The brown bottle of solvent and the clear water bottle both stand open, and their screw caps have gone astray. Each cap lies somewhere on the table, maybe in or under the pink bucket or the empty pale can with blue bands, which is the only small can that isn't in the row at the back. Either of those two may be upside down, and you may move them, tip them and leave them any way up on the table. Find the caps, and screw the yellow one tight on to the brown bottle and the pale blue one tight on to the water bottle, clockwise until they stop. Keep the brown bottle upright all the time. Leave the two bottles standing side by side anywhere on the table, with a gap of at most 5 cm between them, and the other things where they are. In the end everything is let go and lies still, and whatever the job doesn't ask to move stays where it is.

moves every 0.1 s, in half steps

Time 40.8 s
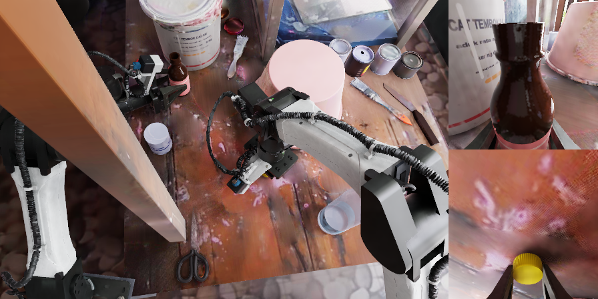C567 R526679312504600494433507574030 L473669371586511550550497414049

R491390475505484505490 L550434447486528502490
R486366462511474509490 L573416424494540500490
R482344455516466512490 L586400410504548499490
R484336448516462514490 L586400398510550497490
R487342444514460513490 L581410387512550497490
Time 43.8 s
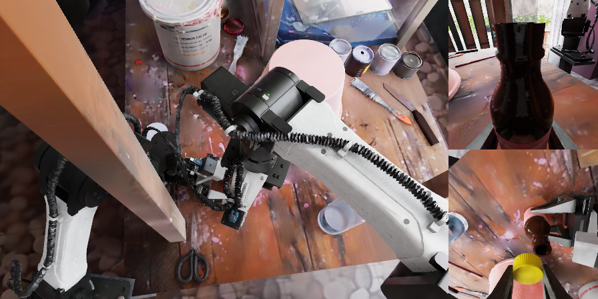C567 R514641296501600499408501539030 L511669298596508474473500404049

R489488513503496503490 L497508490495502504490
R491488511503496503490 L498508492495502504490
R493488506503496503490 L498508492495502504490
R489486511506496507490 L498506492495502504490
R482484519509496510490 L498508492495502504490
R482484519509496510490 L498506492495502504490
R482484519509496510490 L498506492495502504490
R482486519509496510490 L498506492495502504490
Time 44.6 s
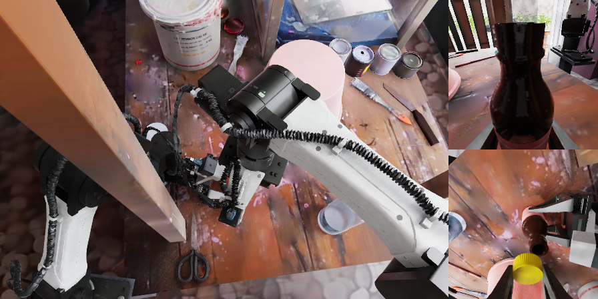C567 R513641297501600499408501539030 L511669298596508474473500404049

R484486517509496510490 L498508492495502504490
R486488516508496508490 L500506492495502504490
R485490514508496508490 L498506492495502504490
R485488514508496508490 L498506492495502504490
R487490514508496508490 L498506492495502504490
R487490514506496509490 L498506492495502504490
R487490514506496509490 L498506492495502504490
R489488513506496507490 L498506492495502504490
R487488514506496507490 L498506492
R489488513506496507490 L498506492
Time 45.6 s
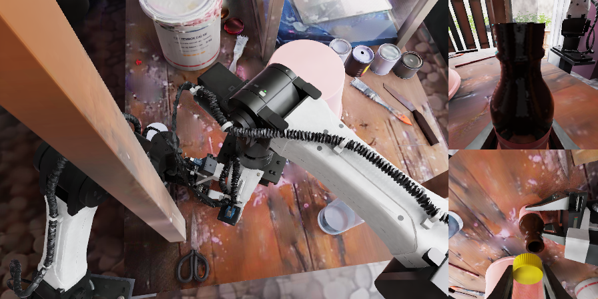C567 R512640297500600501408499539030 L511669298596508474473500404049

R491492511506496507490 L498506492
R491492511506496507490 L498506492
R491492511506496507490 L498506492
R491492511506496507490 L498506492
R491492511506496507490 L498504492
R491492511506498507490 L498504492
R492492508505498505490 L498506492
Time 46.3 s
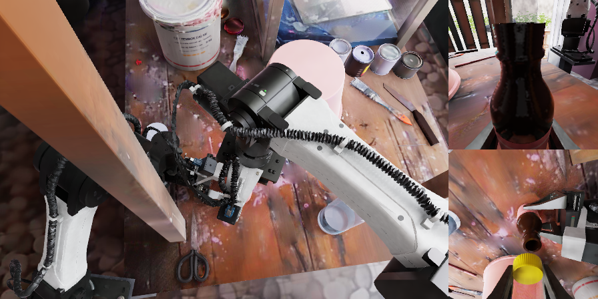C567 R512640298499600502408498538030 L511669298596508473473500404049

R493494506 L498504492
R495494505 L498504492
R495494505 L498504492
R497492505 L498504492
R497494505 L498506492
R492498502502498501490 L498506492
R485504498503500497490 L498504492
R487512499503500495490 L498504492
R487518499502500493490 L498504492
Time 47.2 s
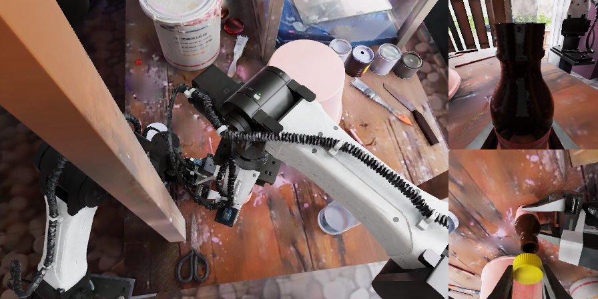C567 R510641297500600502407499536030 L511669298596508473473500404049

R493524504 L498506492
R495526505 L498504492
R497530505 L498506492
R499536502 L498506492
R499534502502504499490 L498510492
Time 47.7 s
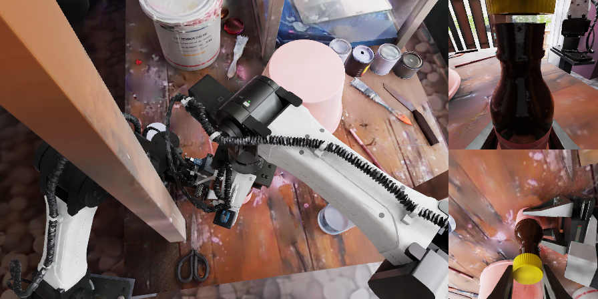C567 R510647298502600502407501536030 L511669298596508473473500404049

R498532501500504500490 L498514492
R503526497 L498516494
R503524497499504496490 L496518495
R505530496496504495490 L496522495
R505534495494504493490 L496526495
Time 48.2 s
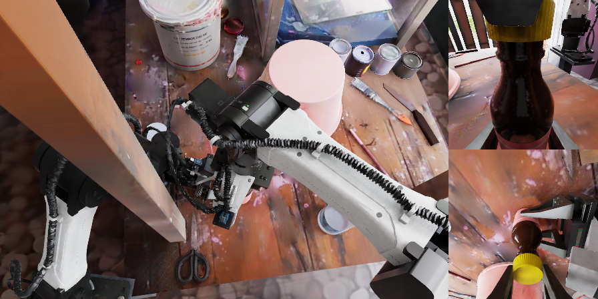C567 R510648298501600502407501536030 L511669298596508473473500404049

R507540494494504491490 L496530495
R508546492491504490490 L496534495
R509546494491504490490 L496536495
R511546493491504490490 L495536495495500505490
R511546495491504490490 L495534495495498505490
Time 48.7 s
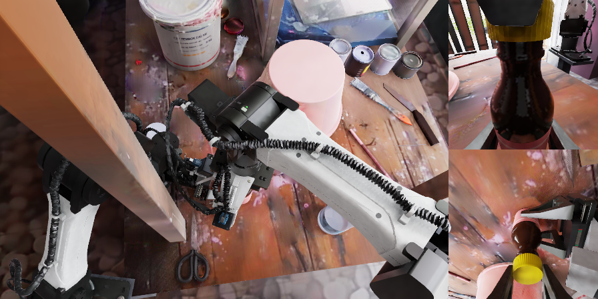C567 R510648298502600502406501535030 L511669297596507472472501404049

R511546495493528489490 L495534495495498505490
R509546494493550489490 L495536495495498505490
R509546495495570491490 L496534495495498505490
R511546495495582491490 L497534497495498505490
R511546495495586491490 L495534497493498506490
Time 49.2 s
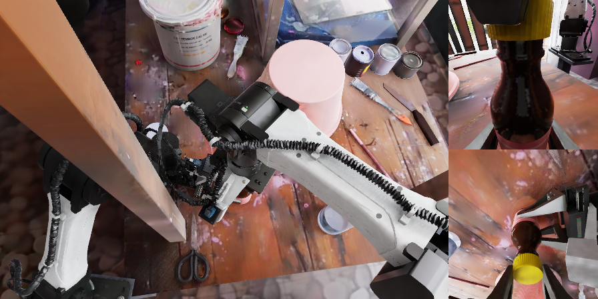C567 R510648298501600503420500560030 L511669297596507472472502404049

R511546495495588491490 L495534497493498506490
R511546495495590491490 L495534497493498506490
R509546495495590491490 L497534497493498506490
R511546495495590491490 L497536497493498506490
R509546495495590491490 L497534497493498506490
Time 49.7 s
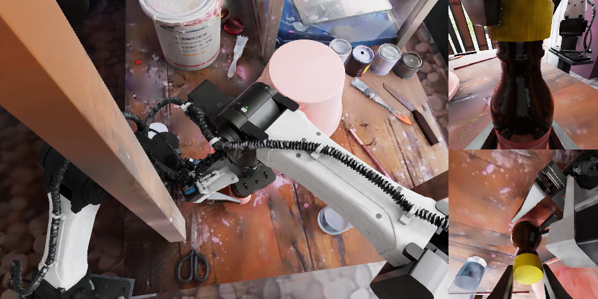C567 R510648298502600503458498591030 L511669297596507472472502404049

R509546495495590491490 L497534497493498506490
R509544495495590491490 L495534497494498508490
R509546495495590491490 L495534497494498508490
R509544495495590491490 L495536497494498508490
R509544495495590491490 L495534497494498508490
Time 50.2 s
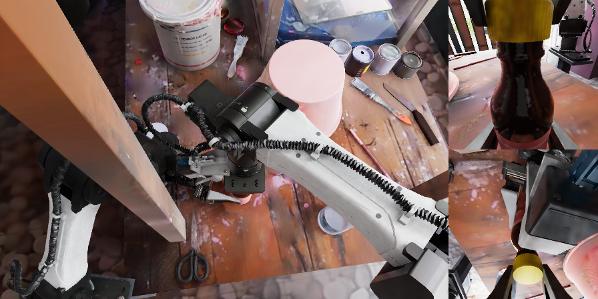C567 R510648298502600503506497600030 L511669297596506472472502404049

R509544495495590491490 L495536497494498508490
R509546495495590491490 L495536497494498508490
R509544495495590491490 L495536497494498508490
R509542495495590491490 L495536497494498508490
R509540495495588491490 L495536497494498508490
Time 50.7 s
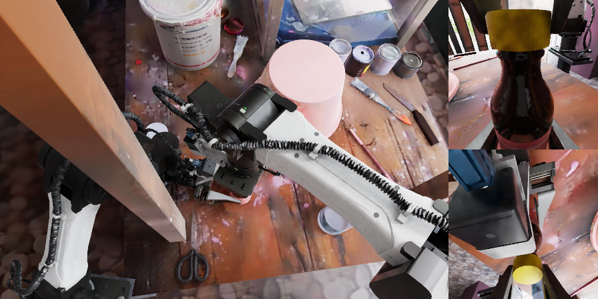C567 R510649297503600503554496584030 L511669297596506472471502404049

R509538495496588493490 L495536497494498508490
R509536495496588493490 L495536497494498508490
R509536495496588493490 L495536497492498508490
R509536495498590492490 L495536497492496508490
R509536495498590492490 L495536497492496508490
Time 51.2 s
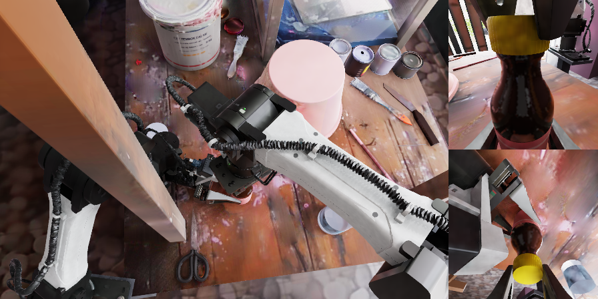C567 R510650297503600502587496548030 L511669297596506471471503404049

R510536497498590492490 L495536497492496508490
R510536497498590492490 L495536497492496508490
R510536497498590492490 L495536497492496508490
R510536497498590492490 L495536497492496508490
R510536497498590492490 L495536497492496508490
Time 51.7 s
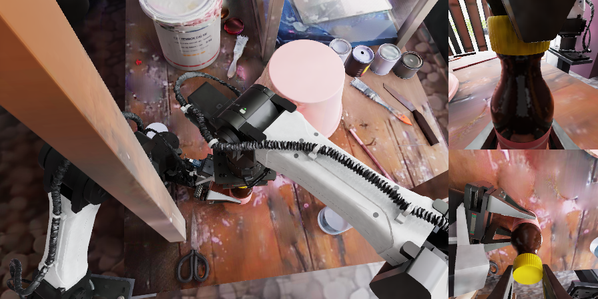C567 R510650297503600502600497501030 L511669297596506471471503404049

R510536497498592492490 L495536497492496508490
R510536497498592492490 L495536497492496508490
R510536497497592490490 L495536497492496508490
R510536497497590490490 L495536497492496508490
R510536497497590490490 L495536497492496508490
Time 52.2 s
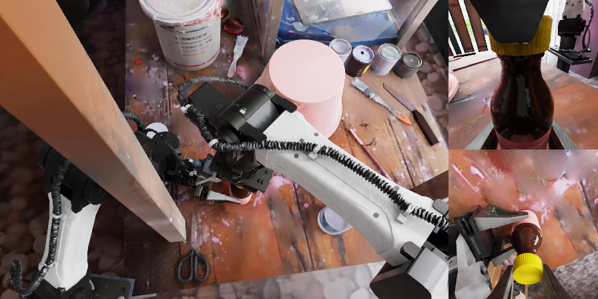C567 R510650296504600502590498457030 L511669297595506470470504405049

R510536497497592490490 L495536497492496508490
R500500500500500500490 L500500500500500500490
R500500500500500500490 L500500500500500500490
R500502500500494500490
hold
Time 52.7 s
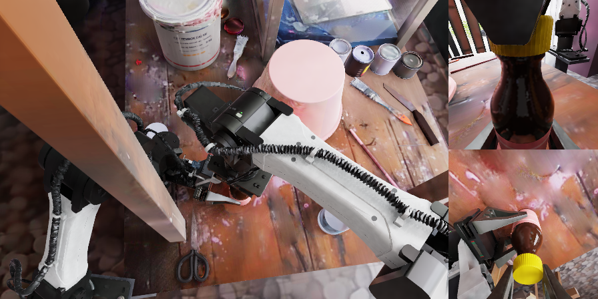C567 R509650296504600502586498448030 L511669296595506469469505405049

hold
R502496501500510500490 L500504500
R502490501500518500490 L500504500
R502490501500516500490 L500504500
R502484501501522502490 L500506500497498503490
R502478501501526502490 L498508501
R500478500501524502490 L498508501
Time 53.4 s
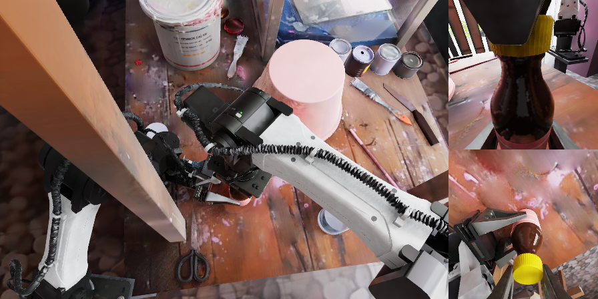C567 R509650295504600502583497445030 L511669296595506468468505405049

R501472502501522502490 L499510502
R501466504502520501490 L500512506497494503490
R502468506504518501490 L500512508497494503490
R500500500500500500490 L500500500500500500490
L500500500
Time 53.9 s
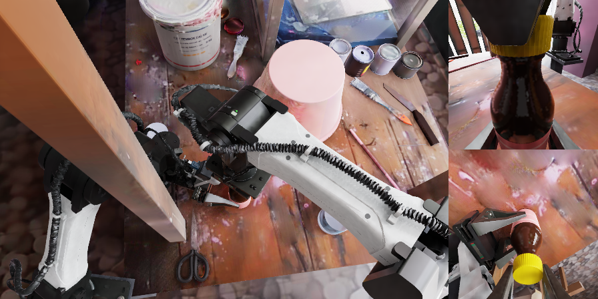C567 R509650294505600499582495443030 L511669295594505466466503406049

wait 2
R501498502500502500514
hold
R500498500500500500508 L501502502498500501490
L501504502497500503490
L500510500493500506490
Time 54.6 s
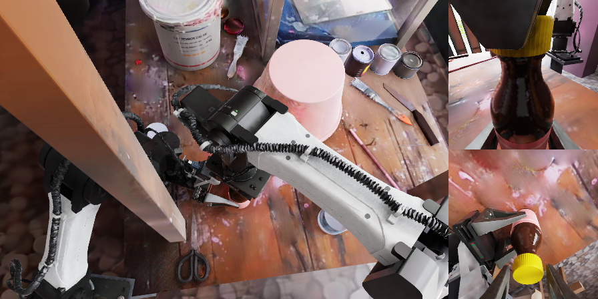C567 R509650294505600499582495443039 L511669295594506466465503406049

L500514500488498509490
R504488499 L501514502486498510490
R505476496502500501500 L501516502486498510490
R508456492506500507508 L503514503488498509490
R509438487511498511508 L503514503490498509490
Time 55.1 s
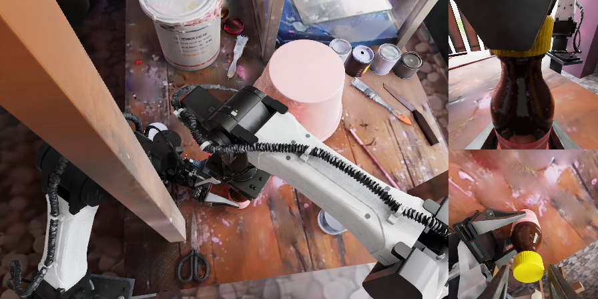C567 R509649294505600500582496443044 L511669295594506465465500406049

R512426470519492518519 L502514501492498508514
R517420454525486522514 L501512502491498506500
R537436415524476518521 L501508504495498504515
R546454388520468513515 L503494512507498496500
R563472367517460508522 L504490514509498495516
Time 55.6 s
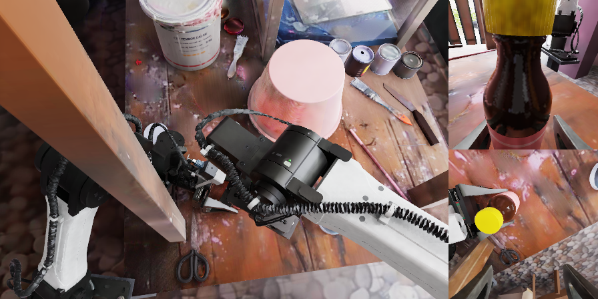C567 R516641281498600506587505450074 L511671294593508464465493407063

R567480364516456506514 L504490514509498495514
R575486366514452505513 L501494512507498496507
R582492366509448504506 L501494512507498496500
R593504386504460507500 L497498511504498501500
R606516403499472511500 L490502509501498504500
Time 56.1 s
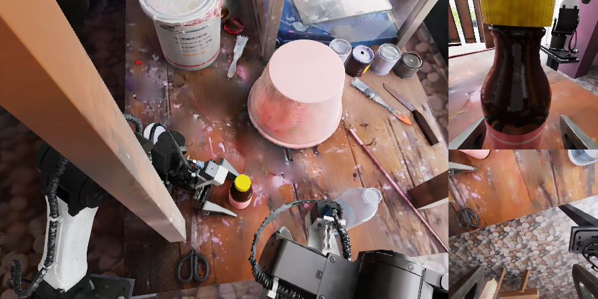C567 R531640251492599509598510481093 L511672293593509464464493407077

R624532429491502513500 L482496509500498508500
R631542442485522514500 L473492507497498511500
R621542457481546513500 L467484507497500511500
R578526473484538509500 L472486510500498506500
R536510480486524504500 L480486512
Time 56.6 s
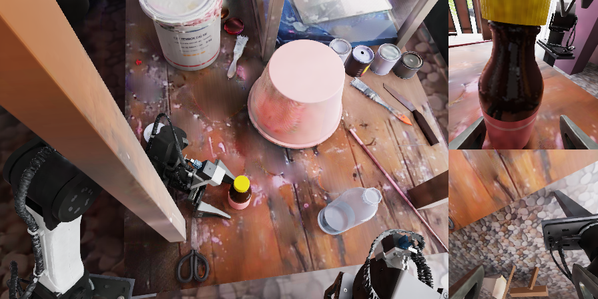C567 R555647242482598508592519467093 L507672292592515463465488407077

R510504485489508499500 L491486513
R505504486491504498500 L495484514505500495500
R507504488491504498500 L496482516503498495500
R507504488493504498500 L496482516
R507504488493504498500 L496482516
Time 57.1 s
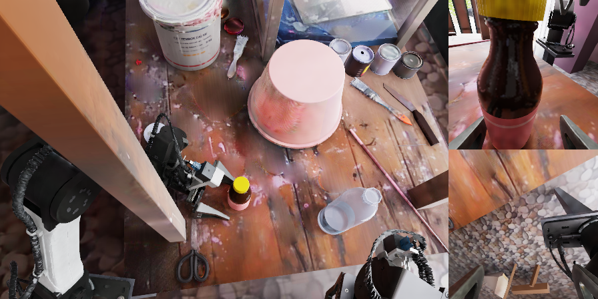C567 R555647241482598507592519466093 L507672292591516463464489407077

R508504490493504498500 L496482516
R508504490493504498500 L496482516
R508504490493504498500 L496482516
R508504490493502498500 L498482515
R508504490493502498500 L499484513
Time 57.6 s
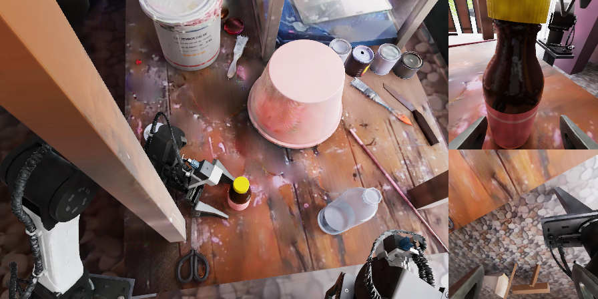C567 R555647241482598506592519466093 L506672292592515463465487407077

R508504490493502498500 L501486510
R508504490495504497500 L502486508505500496500
R508504490495504497500 L502486508505500496500
R506504492 L502486508507500496500
R507504494 L503488510507500496500
